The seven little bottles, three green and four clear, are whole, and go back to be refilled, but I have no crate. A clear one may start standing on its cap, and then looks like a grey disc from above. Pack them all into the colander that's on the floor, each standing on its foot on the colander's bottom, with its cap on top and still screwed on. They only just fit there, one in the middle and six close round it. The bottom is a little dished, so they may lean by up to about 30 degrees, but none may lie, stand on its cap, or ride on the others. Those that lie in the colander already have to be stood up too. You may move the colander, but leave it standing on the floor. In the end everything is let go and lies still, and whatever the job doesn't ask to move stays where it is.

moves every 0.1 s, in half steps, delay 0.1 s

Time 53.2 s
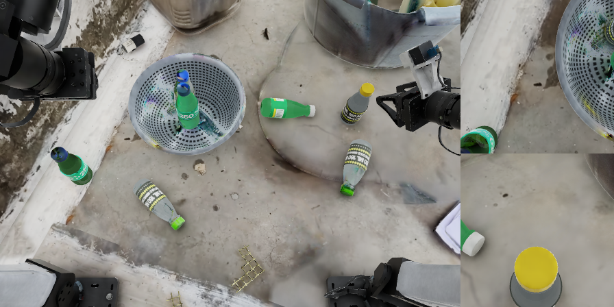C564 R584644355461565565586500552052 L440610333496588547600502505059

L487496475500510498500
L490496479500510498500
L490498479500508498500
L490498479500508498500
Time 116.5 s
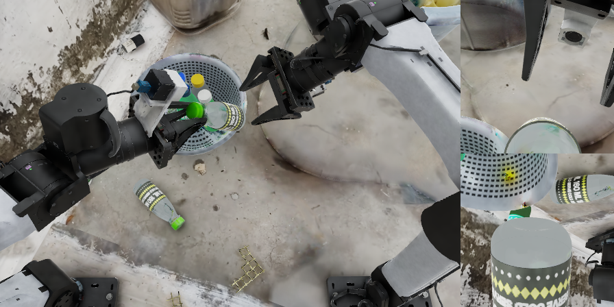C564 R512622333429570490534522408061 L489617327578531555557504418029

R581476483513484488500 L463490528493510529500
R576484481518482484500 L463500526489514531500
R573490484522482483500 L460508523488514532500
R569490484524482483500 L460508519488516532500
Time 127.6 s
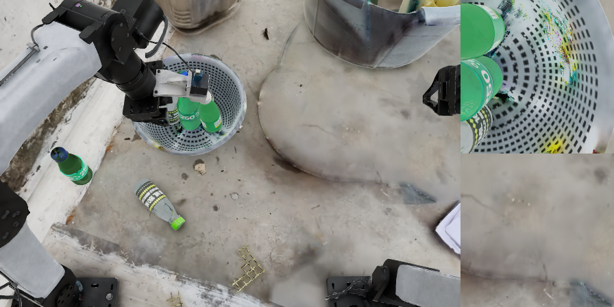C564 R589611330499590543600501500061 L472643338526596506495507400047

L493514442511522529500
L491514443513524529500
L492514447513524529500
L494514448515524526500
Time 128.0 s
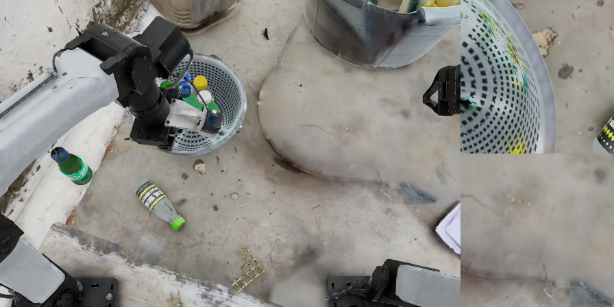C564 R589611330499590543600501500061 L474647326512599504478507403047

L494516450515524526500
L492518451515522526500
L493518453515522526500
L493518455515522524500
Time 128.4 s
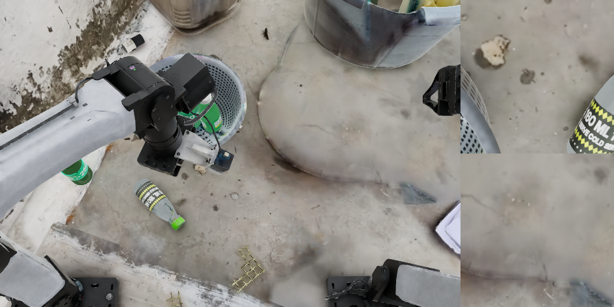C564 R589611330499590543600501500061 L476651317502600506465506407047

L491518455515522524500
L491518455517522524500
L491518455517520522500
L491518455517520522500
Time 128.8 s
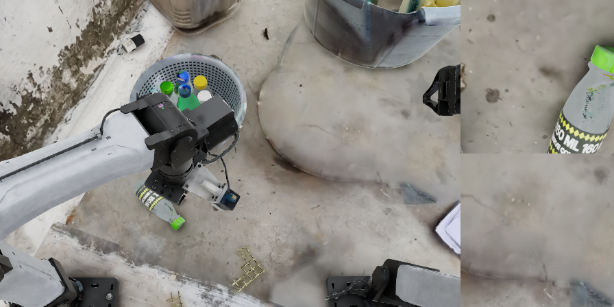C564 R589611330499590543600501500061 L478656307492599509450503414047

L487508475514510517500
L486508480514510515500
L484508482514508513500
L483512476514510515500
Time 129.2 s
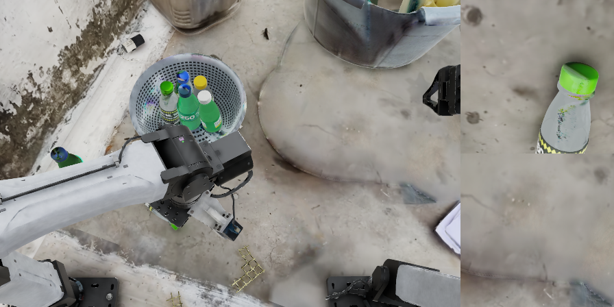C564 R589611330499590543600501500061 L479659300485598513441501419047

L486504483511506511500
L487502491511504509500
L483502496511502509500
L483504494511504511500
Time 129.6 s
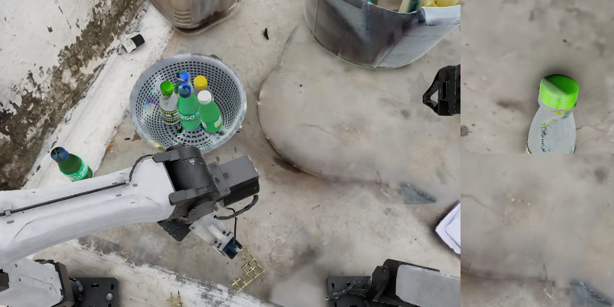C564 R589611330499590543600501500061 L480661295482597515436500423047

L483504492509504511500
L485504492509504509500
L481506494509504511500
L481508494509504511500
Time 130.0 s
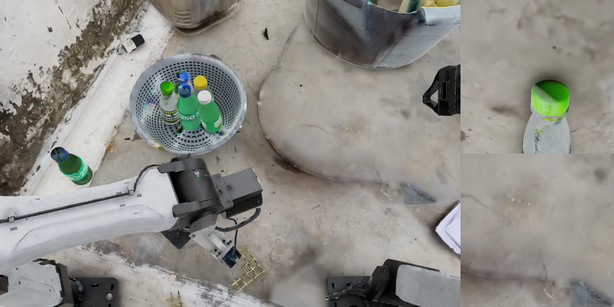C564 R589611330499590543600501500061 L480662292480596517433499426047

L484504500509502509500
L482502504509500507500
L483500508507498507500
L483502508507498507500
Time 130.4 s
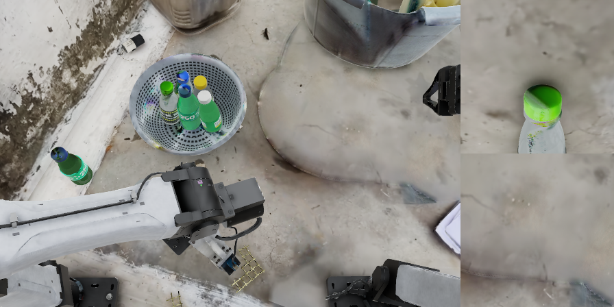C564 R589611330499590543600501500061 L480662291479596519431499427047

L483500508507498505500
L483500508507498505500
L485500508507498505500
L491498505
L494496505
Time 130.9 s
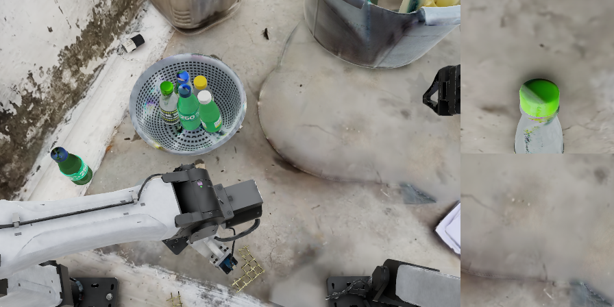C564 R589611330499590543600501500061 L478663292477595521432500427047

L496496500
L498498500
hold
hold
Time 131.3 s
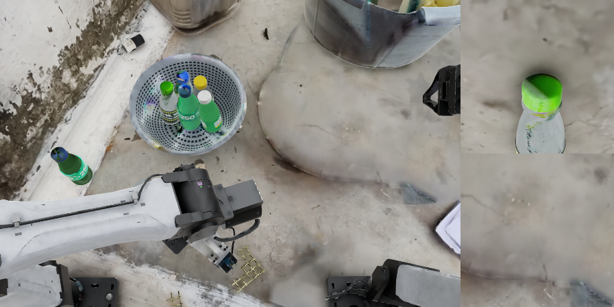C564 R589611330499590543600501500061 L478662292476595522432500427047

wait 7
L494528503
L491556505
L495560507
L508558515
L516556520501502492500
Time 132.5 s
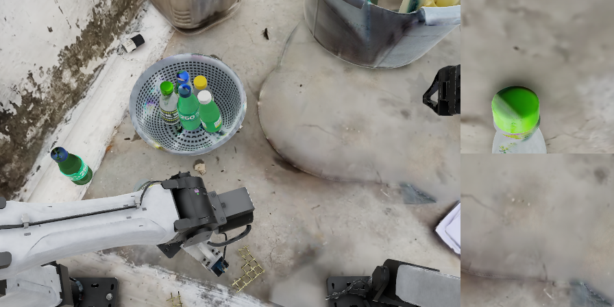C564 R589611330499590543600501500061 L474669291474594521433498426047

L514556519
L512554515
L512546513
L512540513
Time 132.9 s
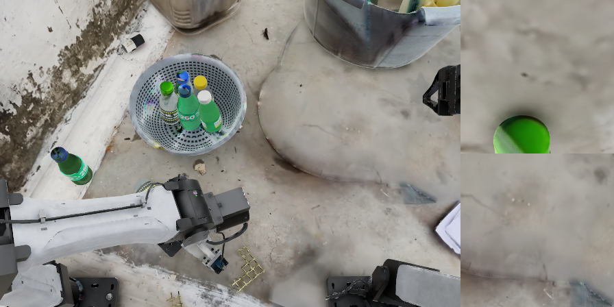C564 R589611330499590543600501500061 L474676293476595521433499426047

L510536513
L509534511
L507532511
L507532509
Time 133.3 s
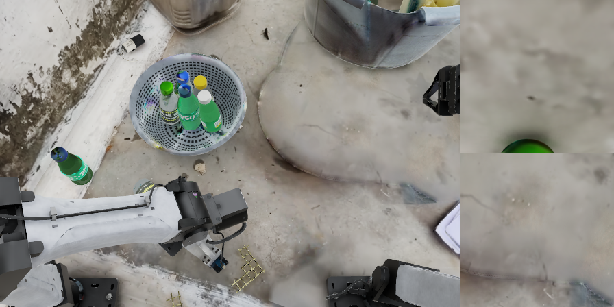C564 R589611330499590543600501500061 L474679293477595521432500426047

L505528509
L505526507
L505520507500502500495
L507518507500502502495
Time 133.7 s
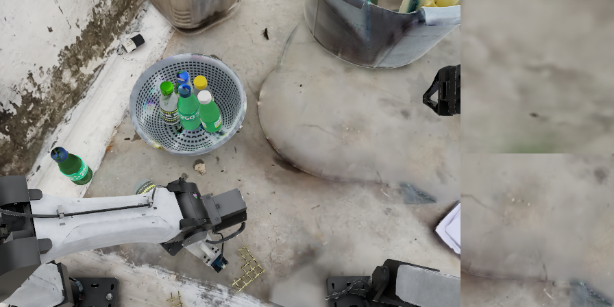C564 R589611330499590543600501500061 L474681294477595521432500426046

L505516506498502502490
L505514506498502502490
L505512506500502500490
L505512506498502502490
